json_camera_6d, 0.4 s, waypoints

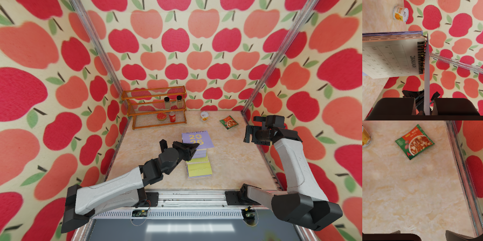R 434 135 668, 9 12 99, 99 12 -11, 74. L 83 125 540, 61 -45 66, -7 -85 -52, 1. Camera 799, -1 -65 -76
{"right": {"position": [0.434, 0.135, 0.668], "rotation": [0.134, -0.985, 0.107, 0.987, 0.122, -0.108], "gripper": 0.074}, "left": {"position": [0.083, 0.125, 0.540], "rotation": [-0.792, -0.269, 0.548, -0.068, -0.853, -0.517], "gripper": 0.001}}

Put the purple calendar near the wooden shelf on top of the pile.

{"right": {"position": [0.435, 0.135, 0.668], "rotation": [0.134, -0.985, 0.107, 0.987, 0.122, -0.109], "gripper": 0.074}, "left": {"position": [0.095, 0.172, 0.644], "rotation": [-0.752, -0.280, 0.597, -0.021, -0.894, -0.447], "gripper": 0.000}}
